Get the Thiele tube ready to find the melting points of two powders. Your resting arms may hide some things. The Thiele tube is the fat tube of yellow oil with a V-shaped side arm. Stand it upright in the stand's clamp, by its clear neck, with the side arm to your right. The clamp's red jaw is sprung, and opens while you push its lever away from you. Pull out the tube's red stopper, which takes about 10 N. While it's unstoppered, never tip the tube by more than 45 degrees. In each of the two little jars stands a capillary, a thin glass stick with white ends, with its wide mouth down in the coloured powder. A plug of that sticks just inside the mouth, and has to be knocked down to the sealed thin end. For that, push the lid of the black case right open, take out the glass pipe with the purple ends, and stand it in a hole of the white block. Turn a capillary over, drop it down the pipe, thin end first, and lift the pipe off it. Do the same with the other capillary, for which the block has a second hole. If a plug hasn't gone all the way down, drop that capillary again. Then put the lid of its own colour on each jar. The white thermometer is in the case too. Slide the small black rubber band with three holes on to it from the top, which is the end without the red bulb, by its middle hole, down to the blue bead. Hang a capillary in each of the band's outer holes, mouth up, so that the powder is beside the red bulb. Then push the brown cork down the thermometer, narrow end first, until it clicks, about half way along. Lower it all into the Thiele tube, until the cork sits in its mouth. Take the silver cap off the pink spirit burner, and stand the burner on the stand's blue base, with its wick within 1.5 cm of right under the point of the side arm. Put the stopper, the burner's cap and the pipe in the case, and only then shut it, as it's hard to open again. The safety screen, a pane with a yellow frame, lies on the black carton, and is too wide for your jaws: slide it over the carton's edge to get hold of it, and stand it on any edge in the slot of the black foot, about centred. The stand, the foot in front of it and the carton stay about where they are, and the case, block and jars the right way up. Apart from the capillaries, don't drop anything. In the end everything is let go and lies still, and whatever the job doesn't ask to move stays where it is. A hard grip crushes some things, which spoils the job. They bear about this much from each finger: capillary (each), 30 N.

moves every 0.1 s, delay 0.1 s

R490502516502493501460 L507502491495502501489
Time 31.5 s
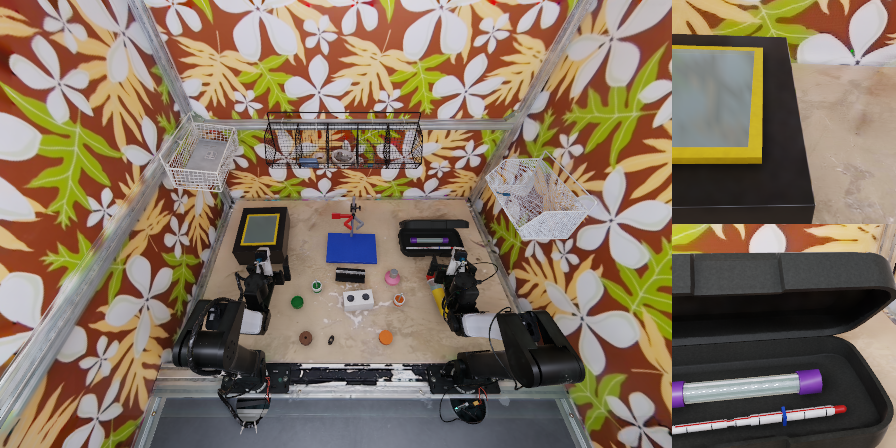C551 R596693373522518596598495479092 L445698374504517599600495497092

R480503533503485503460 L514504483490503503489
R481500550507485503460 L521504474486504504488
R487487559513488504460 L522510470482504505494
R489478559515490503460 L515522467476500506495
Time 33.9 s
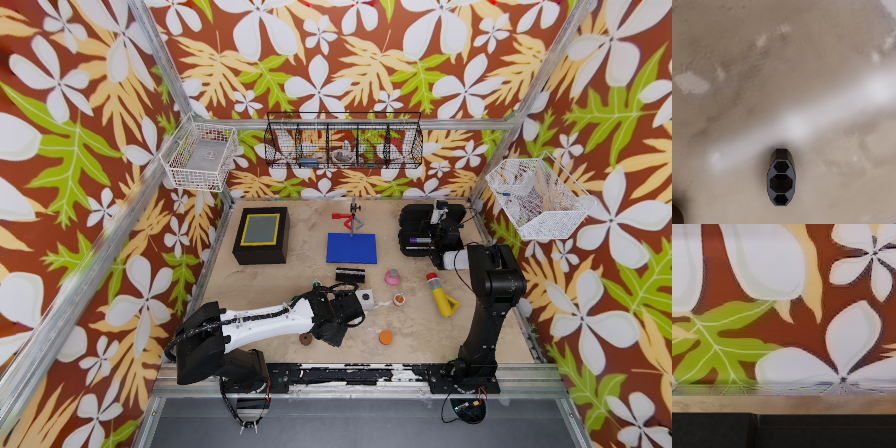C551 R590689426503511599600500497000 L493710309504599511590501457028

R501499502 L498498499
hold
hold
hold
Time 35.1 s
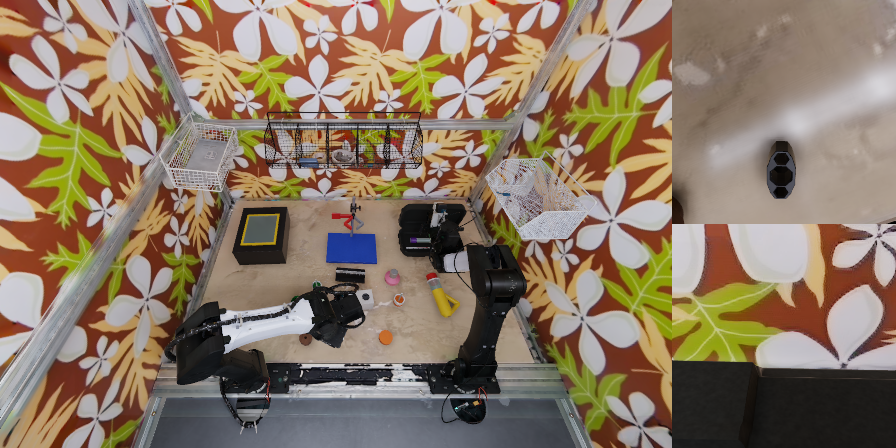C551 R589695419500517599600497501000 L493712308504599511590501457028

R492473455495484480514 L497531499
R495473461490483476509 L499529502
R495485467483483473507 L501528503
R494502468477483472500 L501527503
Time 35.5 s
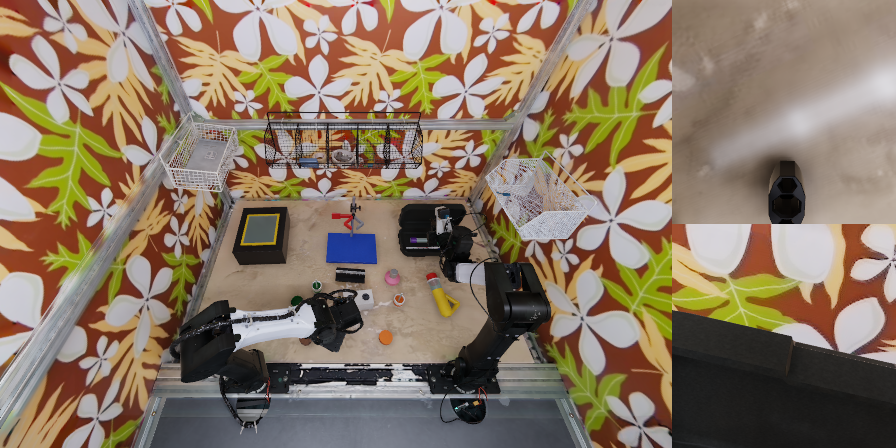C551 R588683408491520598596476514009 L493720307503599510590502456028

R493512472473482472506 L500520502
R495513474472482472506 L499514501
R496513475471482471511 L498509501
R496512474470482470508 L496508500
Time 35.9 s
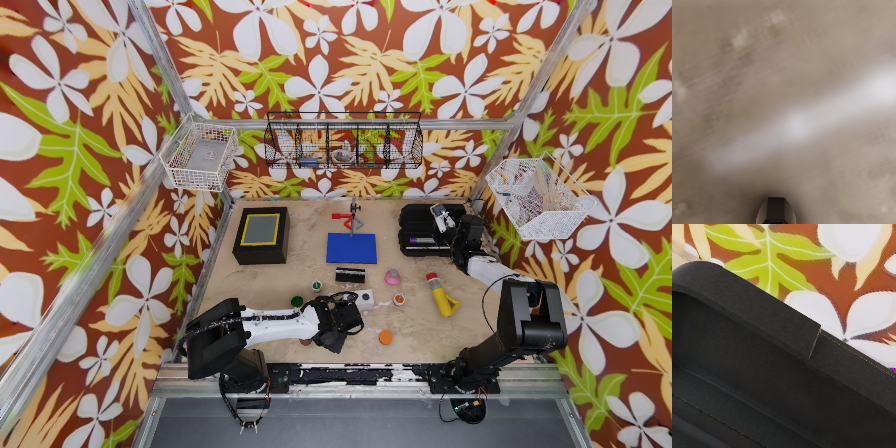C551 R587682405485543589583456535018 L494723308505599511589500455028

R497513474469481468505 L493508499
R498514473467481467500 L492508499
R498522476464480466512 L493507499
R496530476460480465512 L496504500
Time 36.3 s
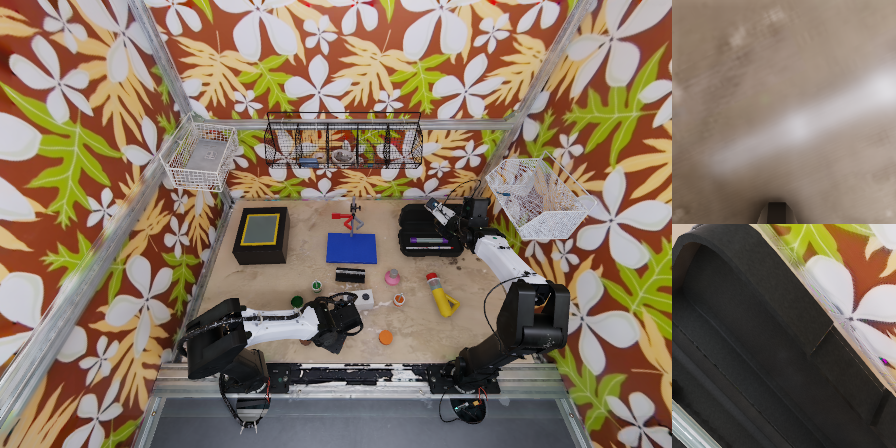C551 R587679404489565575559444557028 L493724307504599511589501454028

R495540477459479465507 L499502501
R496543477459479464500
R495555482460480467500
R495563486462480468500
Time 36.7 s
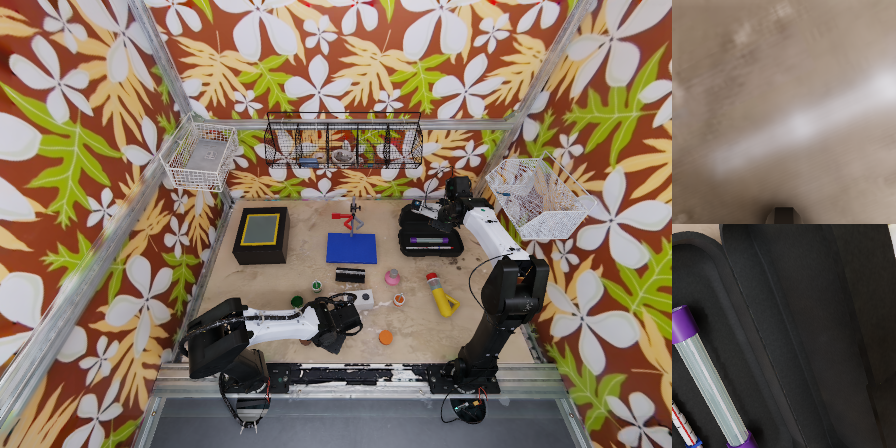C551 R584688407501587550528452583034 L493725308504599511589501454028

R493566488466483475500
R492563488470486480500
R497547487478491486500
R502534487485494490500
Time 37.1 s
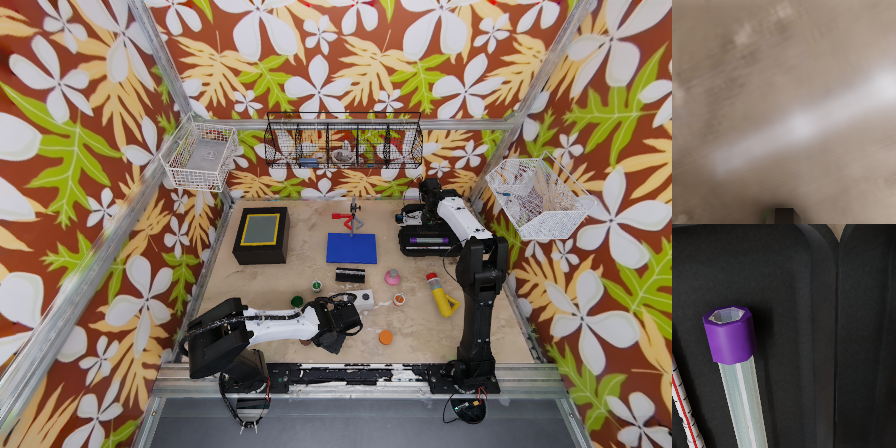C551 R581710409513596527508472596034 L493725308504599511589501454028

R504518484490497493500
R503507486493498495500
R501505486494498496500
R500505486494499497500
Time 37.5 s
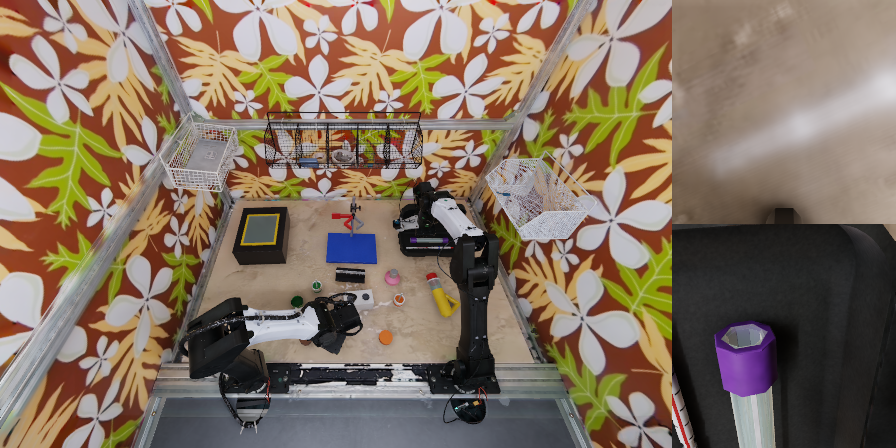C551 R582713408516596524505475597034 L493725308504599511589501454028

R500505486494499497500
R499505486494499498500
R499505486494499498500
R498505488495499499500
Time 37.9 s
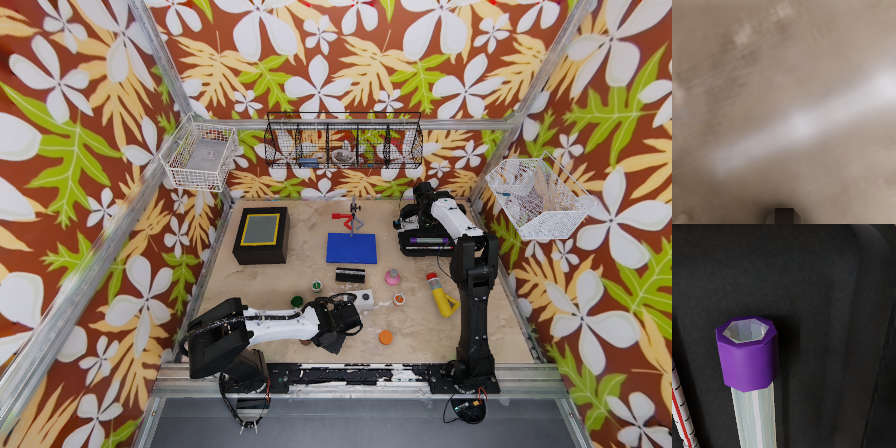C551 R582713407517596523504476597034 L493725308504599511589501454028

R498503491496499499500
R499501495
hold
hold
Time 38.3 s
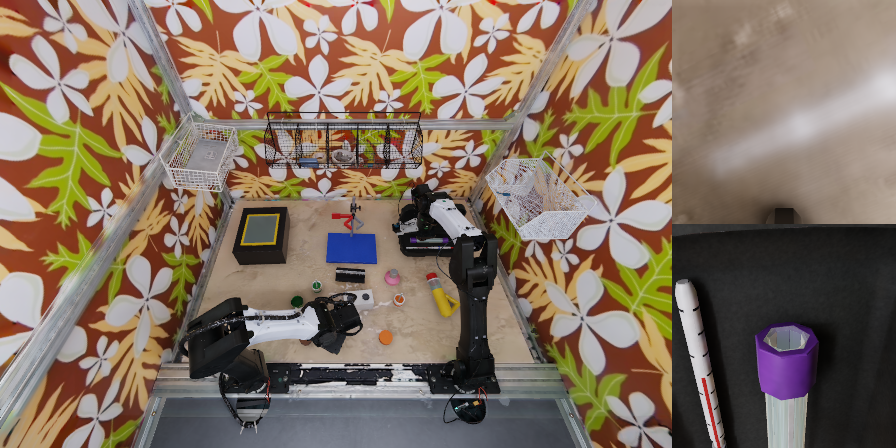C551 R582714405518597519503480598034 L493725308504599511589501454028

hold
hold
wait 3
R498506502 L500500500500499500482
R496512504 L500500500500499500482
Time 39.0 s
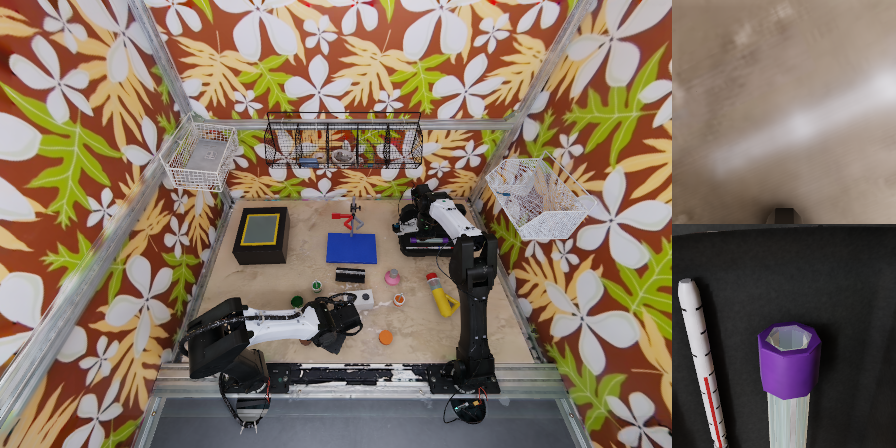C551 R582714405518597519503480598034 L493725308504599511589501454020

R498516504 L500500500500499500490
R500519505
R501522506
R502523506
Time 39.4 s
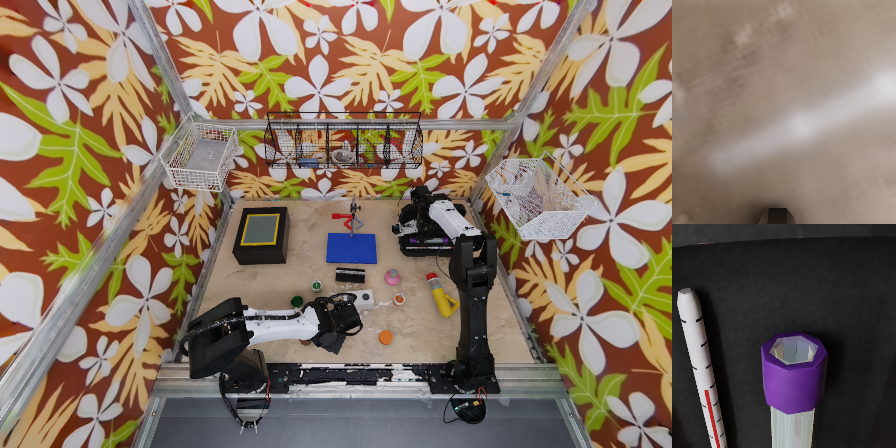C551 R581717405518597519503481598034 L493725308504599511589502454014

R503523507 L500500500500499500505
R504522506
R504517506
R503512505
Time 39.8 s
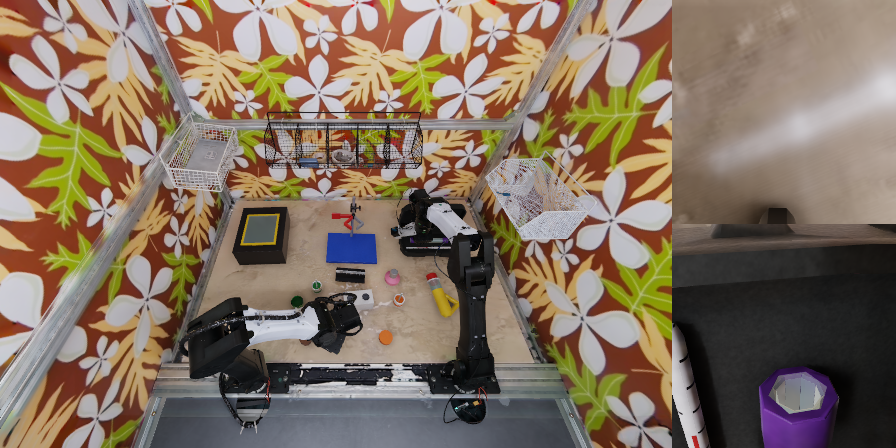C551 R581722405518597518502481598034 L493725308504599511589501455014

R502509504
R502507503
R503508502
R503507502
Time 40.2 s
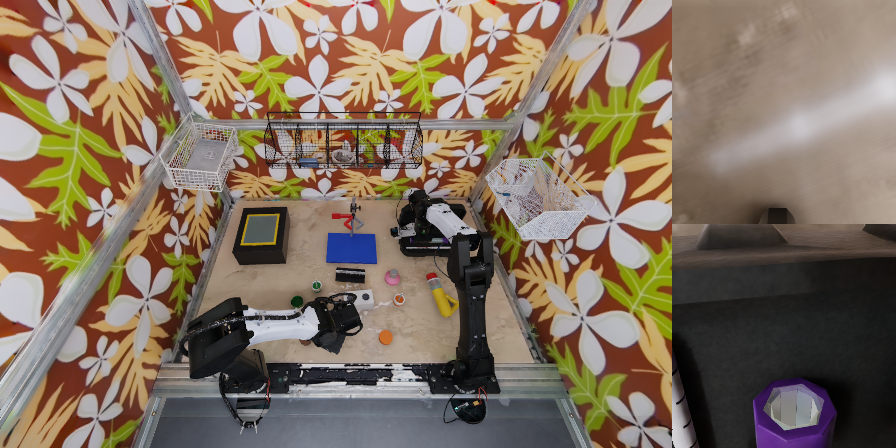C551 R581722406518597519502480598034 L493725308504599511589501455014

R502507501
R502505501
R502503500
R502501500
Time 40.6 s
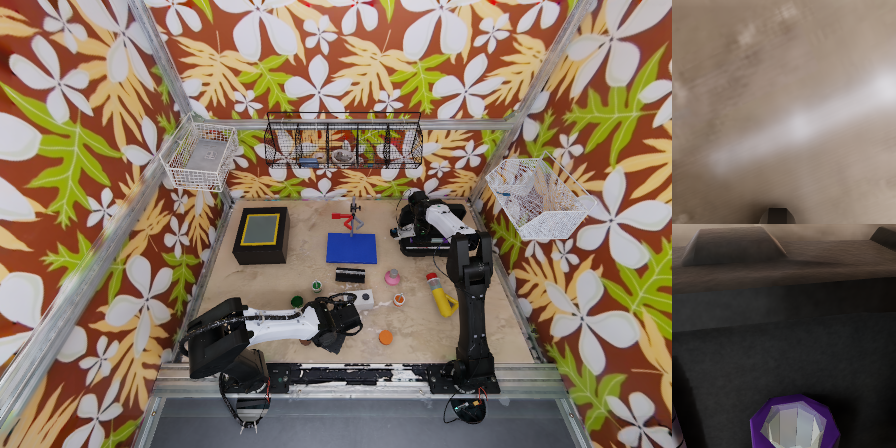C551 R582724406518597519502481598034 L493725308504599511589501455014

hold
hold
hold
R500499500500501500475 L502489500500508501500
R500499500500501500475 L505478500500515501500
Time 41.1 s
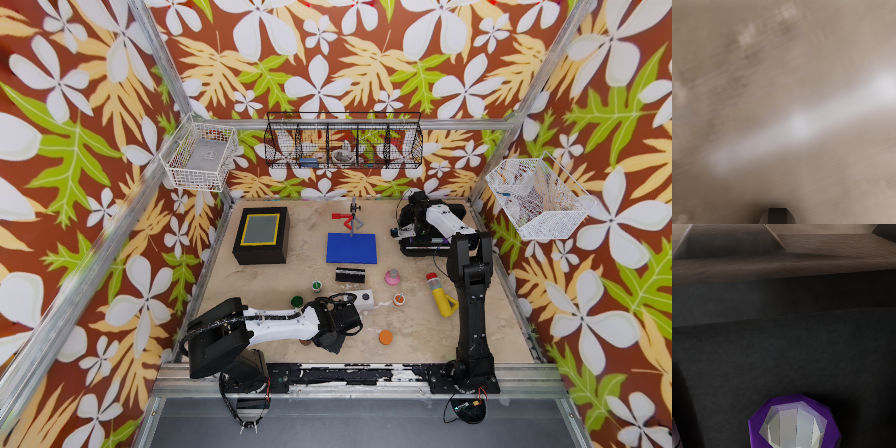C551 R582724406518597519502481598023 L492725308503599511589502455014

R500499500500501500486 L521472506500526500500
R500499500500501500492 L538470512500533499500
R500499500500501500492 L551476518500536499500
R499499500500501500492 L556483520499537499500
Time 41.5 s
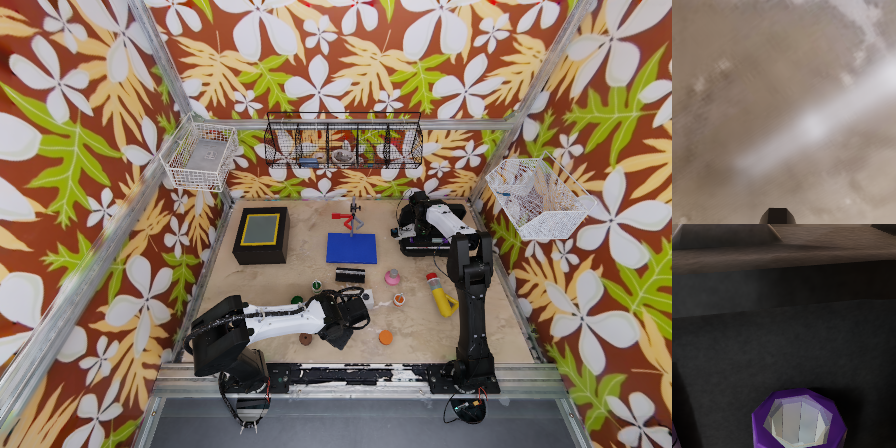C551 R582724407518597519502480598018 L502717312505599511575503434014

L549496518498530499500
L542505515498523499500
L528513509498517499500
L520516504498513498500
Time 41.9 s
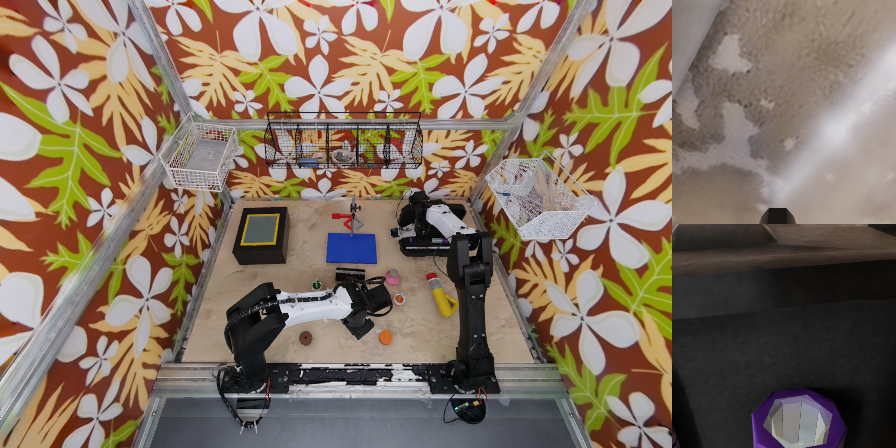C551 R582724407518597519503480598018 L515719318505599509558505418014

L514515502499509497500
L512514502499506495500
L510510501499504495500
L507507499499503496500
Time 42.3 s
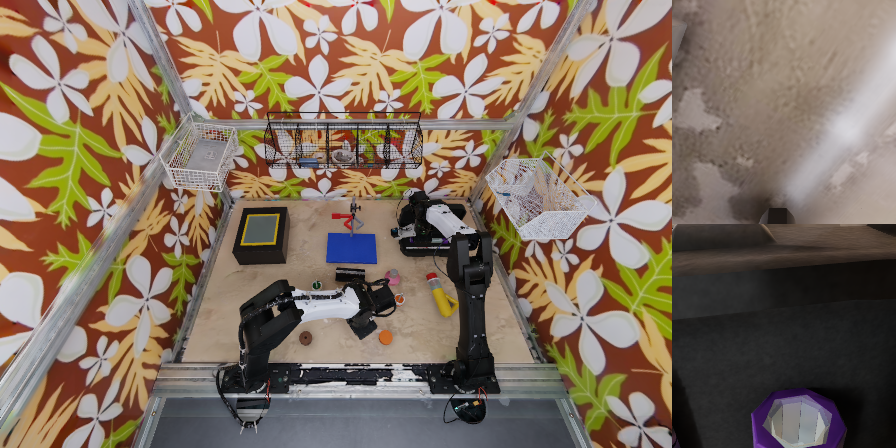C551 R582724407518597519504480598018 L517724319506599509553505415014

L506503498498502497500
L505501498498502497500
L504501498498502498500
L504501498498502498500
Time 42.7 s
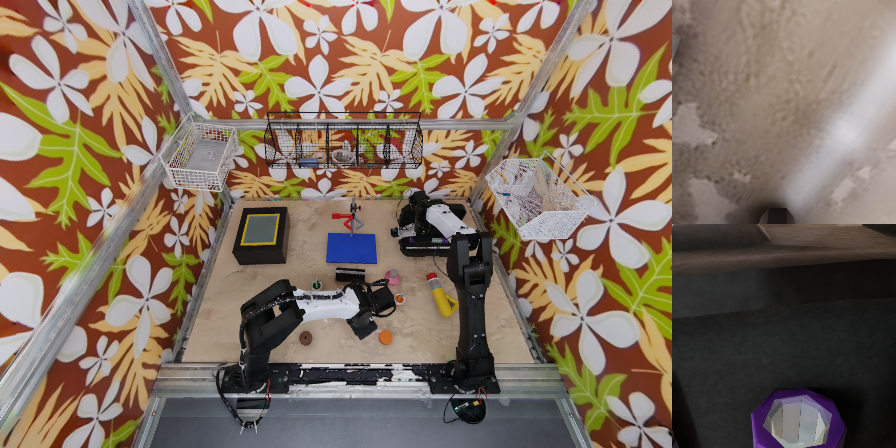C551 R582724407518597519504480598018 L517724319507599509552504415014

L503501498498502498500
L502501498
hold
hold
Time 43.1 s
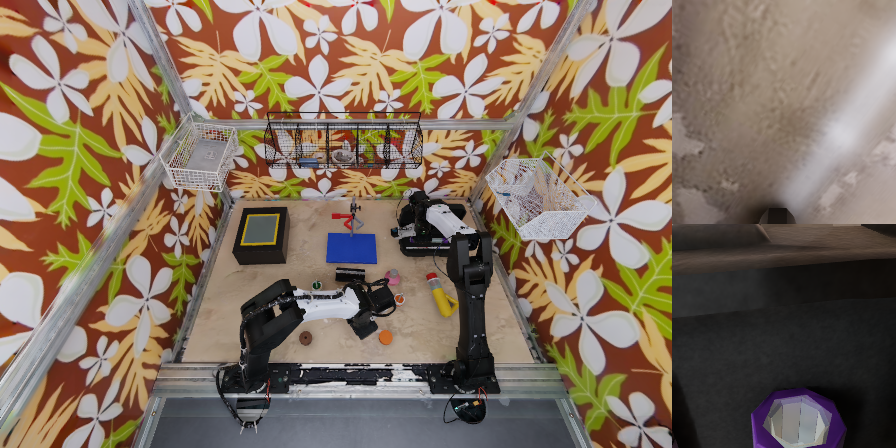C551 R582724407518597519504480598018 L518724318509599507551502414014

hold
hold
hold
R498486499 L500500500501500500514
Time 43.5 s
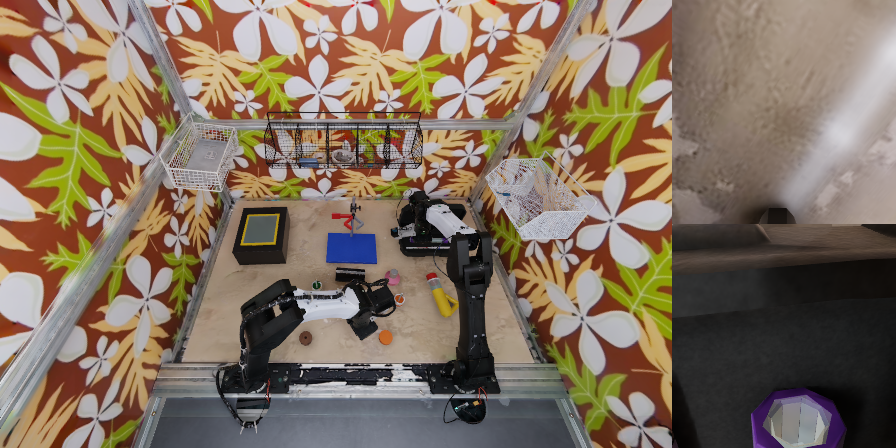C551 R582724407518597519504480598018 L518725318509599507551502414014

R497472497 L500500500501500500514
R486461492501503507490 L498486501501499500510
R476456484501506515490 L496472500
R464448470503509523490 L485459508504495496500
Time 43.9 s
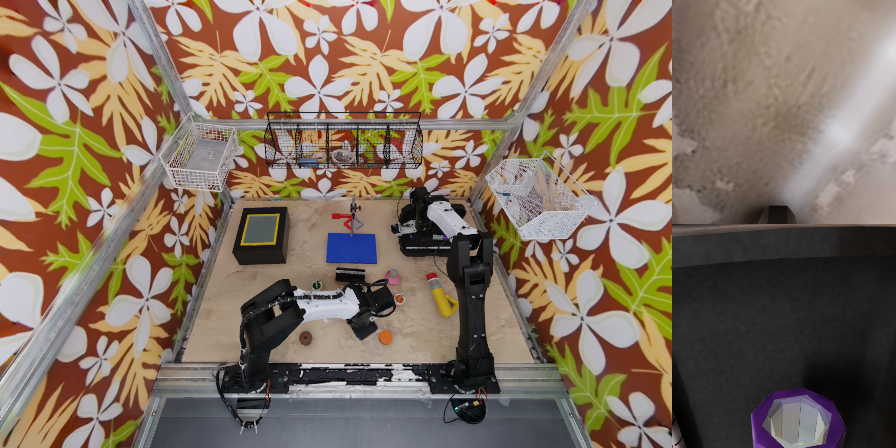C551 R581719407515597518507480598018 L517725318507600506551502414028

R455437461507511529490 L477447518509491491500
R449429452510512533490 L462439530514486486500
R445429451512514536490 L449442535517482485500
R444434453514515538490 L442448538518480485500
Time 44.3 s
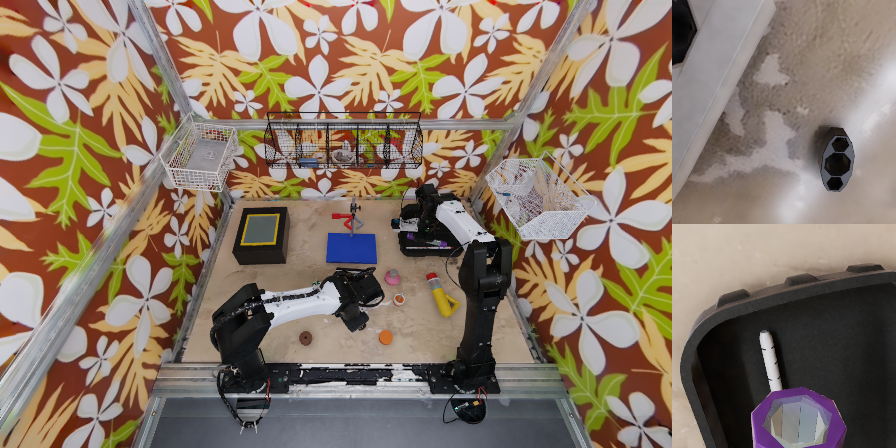C551 R570700393493597524524478595018 L507709325518597517561502421028

R444439455514517539490 L443451540519479485500
R446441457514518540490 L448459540520481485494
R447440460515519540490 L452465539520482485494
R450441463518521540490 L458484535518485486500
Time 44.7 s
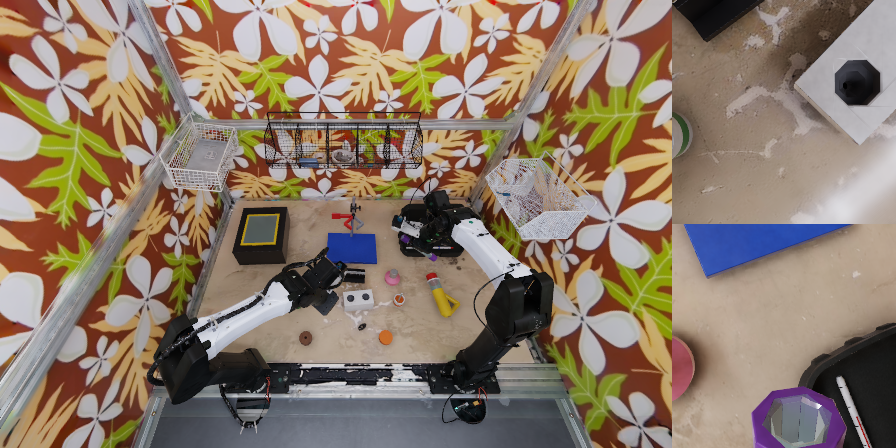C551 R556684377469587539548479585018 L488697336526589538579503439022

R452441465520522539490 L464496533517487487500
R452445468523521540490 L476504528515492489500
R454448471526521540490 L486502525514495489500
R456460473526518539490 L500492520513499491500
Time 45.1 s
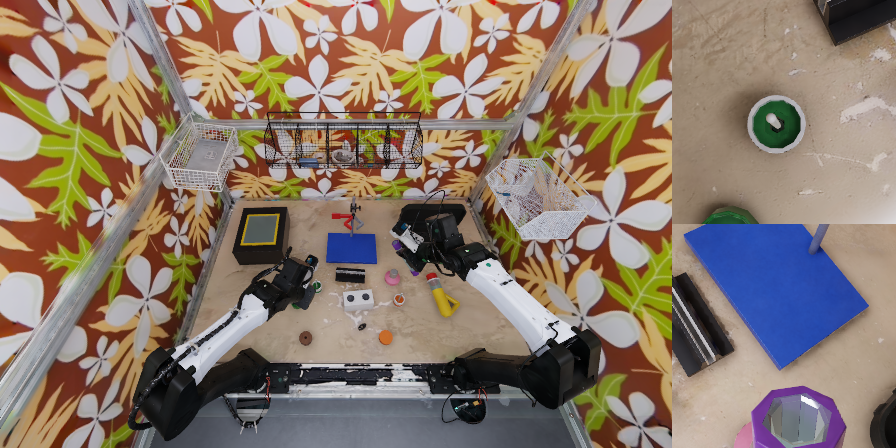C551 R541672361453566559568484572018 L474702343524583550588503452022

R458466475526517538490 L507485515511501492500
R461474478524513537490 L510481512510502494500
R463479479523510536490 L508483509508502495500
R469481483520506533490 L506486507507501496500
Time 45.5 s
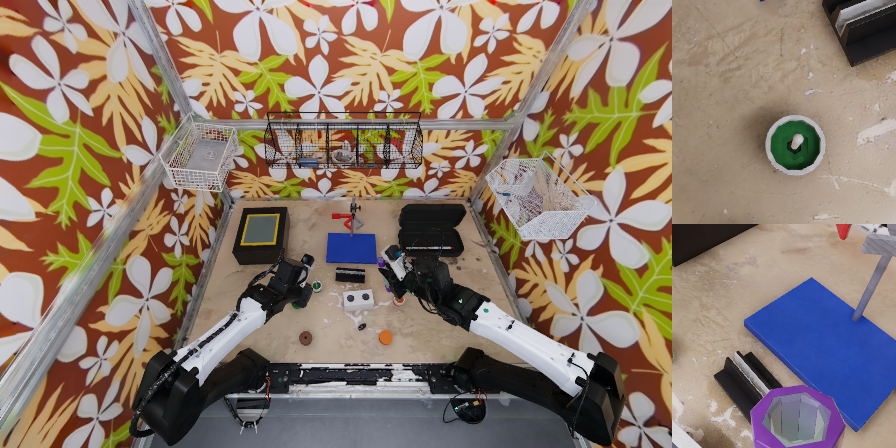C551 R527675348443543570574491566018 L474702346527580554588502452022

R472479485517503530490 L505487506506501496500
R482478495515504525490 L504489505505501497500
R490482500512504521490 L503494503503500498500
R498488504510504517490 L501498501
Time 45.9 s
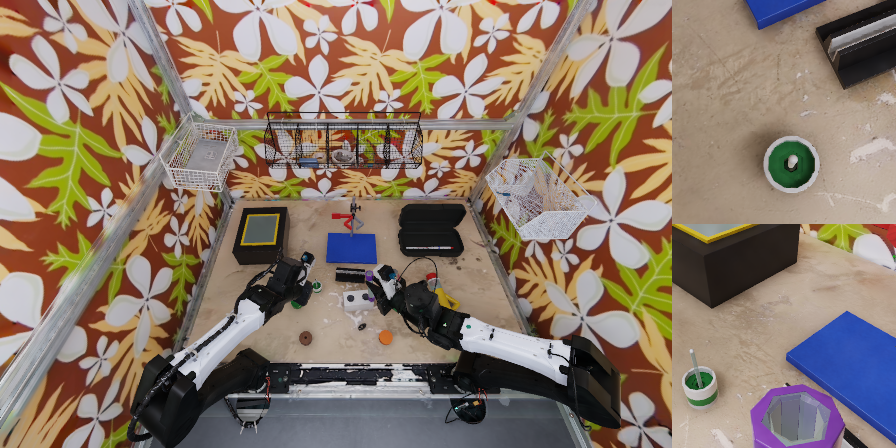C551 R520679344438529573576496565018 L476699347530576557588501452022

R500492503508503514490
R500493502507502512490
R499494501507501511490
R500492500506501510490
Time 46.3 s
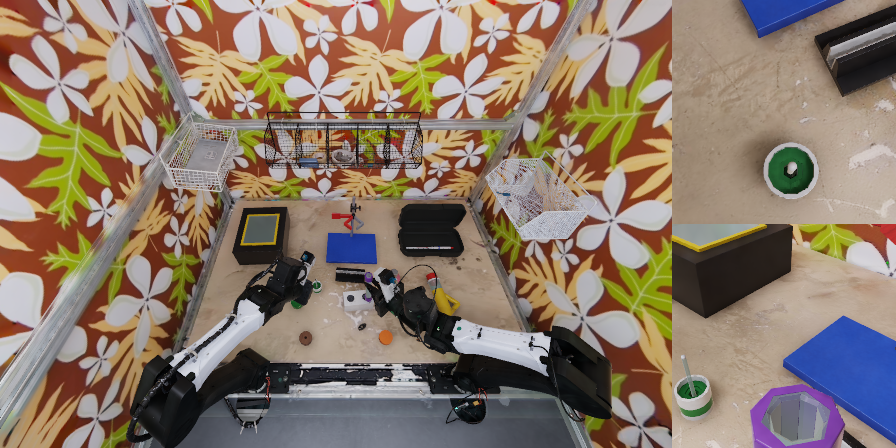C551 R520682345439523575577498564018 L476699347531576558588501452022

R501491499505501508490
R502491498504500506490
R502491498503500506490
R502492498503500505490
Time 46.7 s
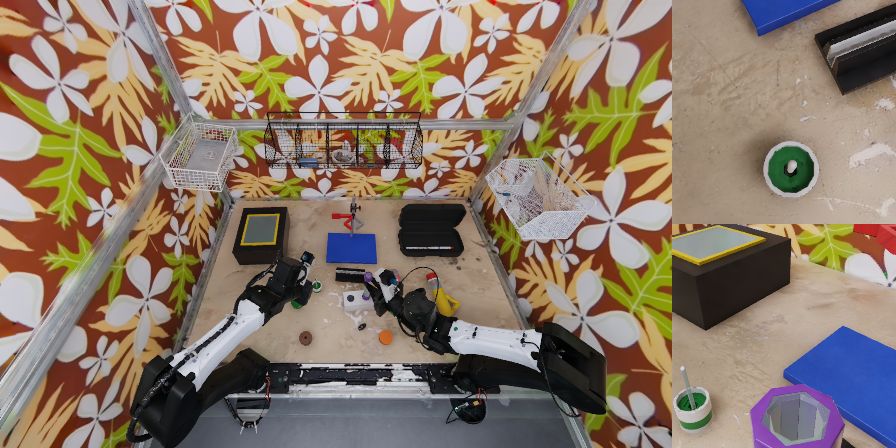C551 R520682345438521576577499563018 L476699347531576558588501452022

R502492498503500505490
R501492498503500505490
R500492499502500504490
R500492499502500503490
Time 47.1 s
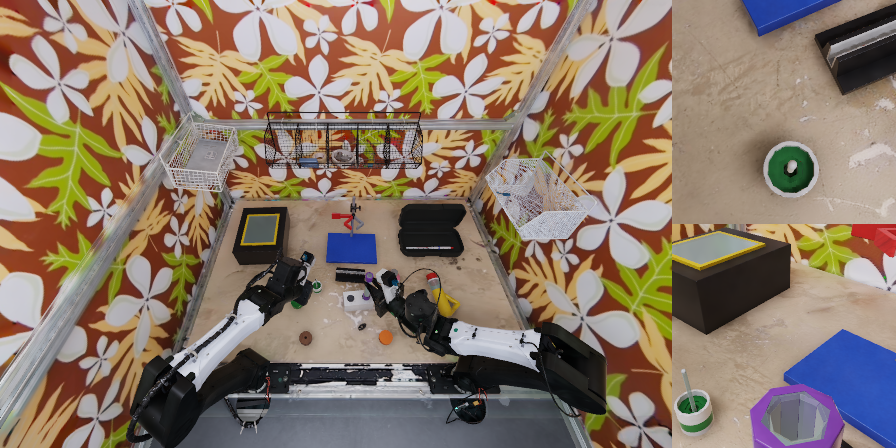C551 R520682345438518576578500563018 L476699347531576558588501452022

R499492499502500503490
R499493499
R500495500
R500497500
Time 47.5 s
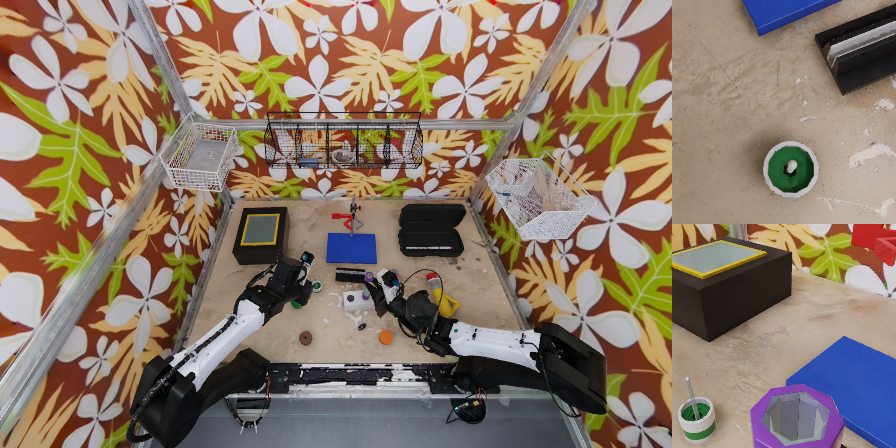C551 R520680344437516576577501563018 L476699347531576558588501452022

hold
hold
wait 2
R502501500 L505511506499501500500
R504502501 L510521512
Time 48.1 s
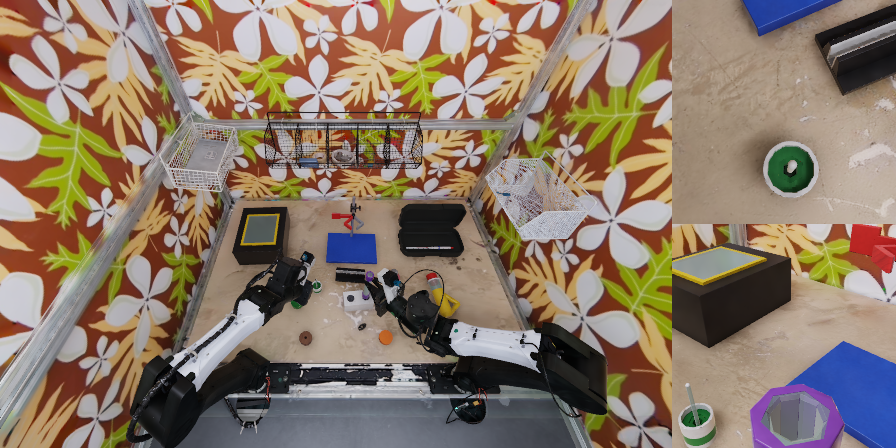C551 R520679344438515577578501563018 L476699347531576558588501452022

R503502501 L513527517500502501500
R502501501 L514525520
L515516522504501498500
L515512523505501498500
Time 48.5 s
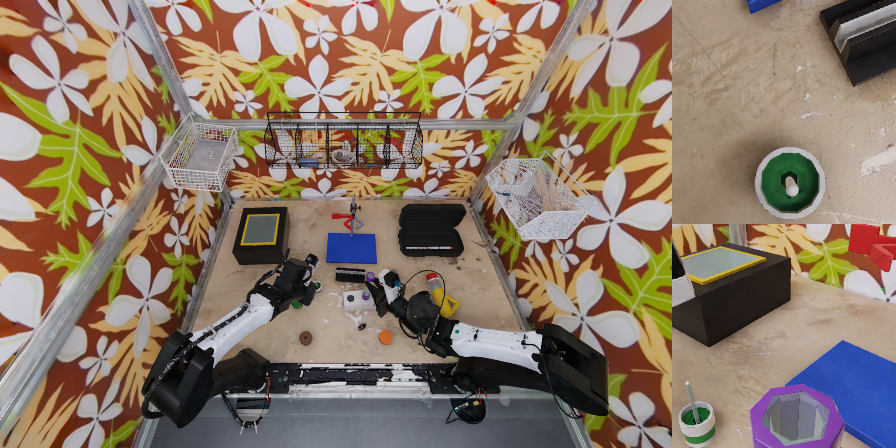C551 R520679344438515577578501563018 L478709351529579554588501452022

R501502501 L511506517505501498500
R500502501 L508502512504501498500
R501502501 L505497508504501498500
R501502501 L504498506
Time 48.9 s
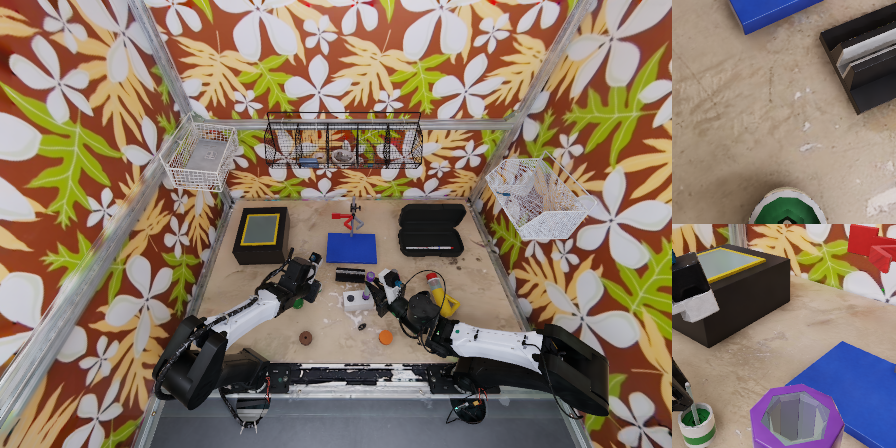C551 R521679344438515577578501563018 L480711354530577556587501452022

L503500504
L502501503
L501501502
hold
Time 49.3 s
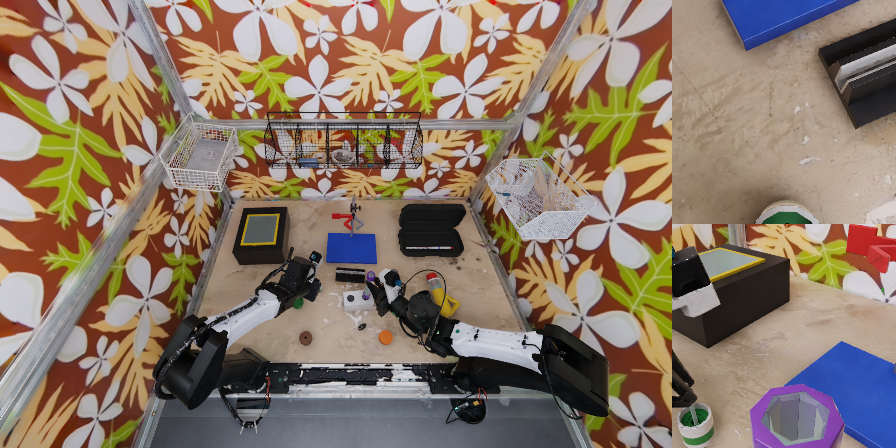C551 R521679344437515577578501563018 L481711355531576558587501452022

hold
hold
R499504500499500498490
R499507500499500497490
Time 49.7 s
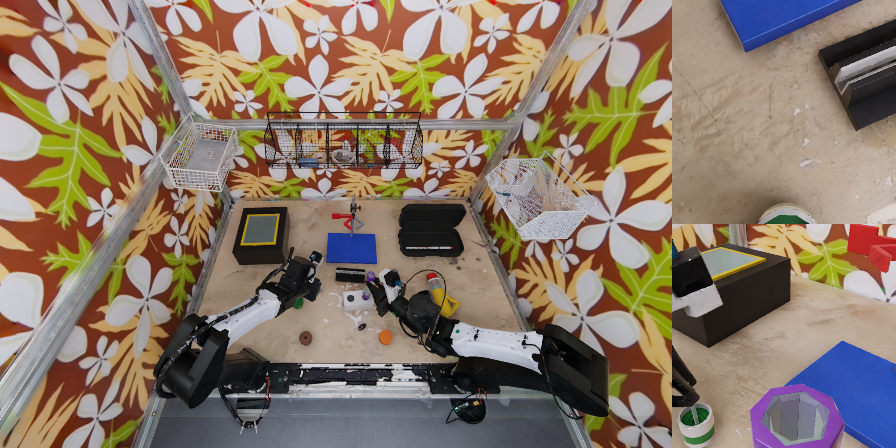C551 R521680344437515577578501563018 L481711355531576558587501451022

R498510501498500496490
R498512501498500496490
R497514501497500496490
R497514501497500496490
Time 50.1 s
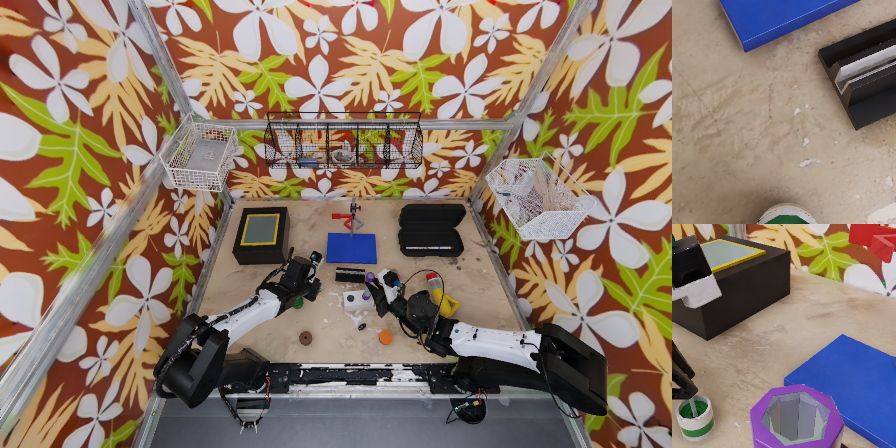C551 R521681344438517576578500563018 L481711355531576558587502451022

R498511501498500496490
R498511501498500496490
R499510500498500496490
R499510500498500496490
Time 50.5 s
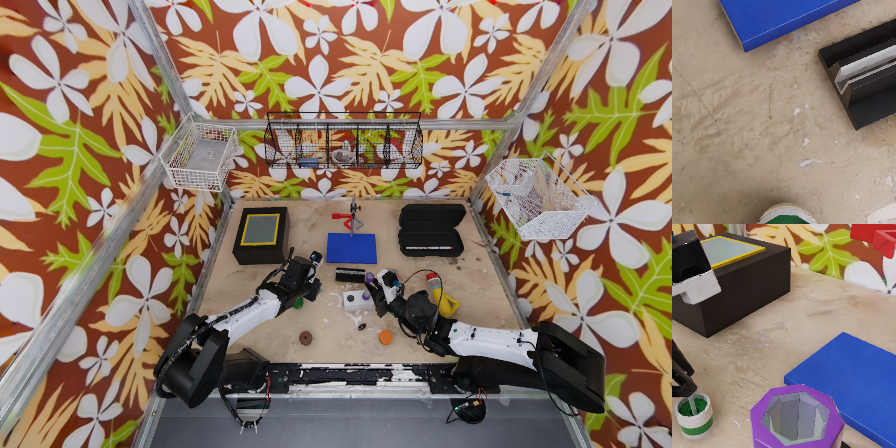C551 R520682345438517576578500563018 L481711355531576558587502451022

R499510500498500496490
R499510500498500496490
R499510500498500496490
R499509500498500497490
R500508500498500497490
hold
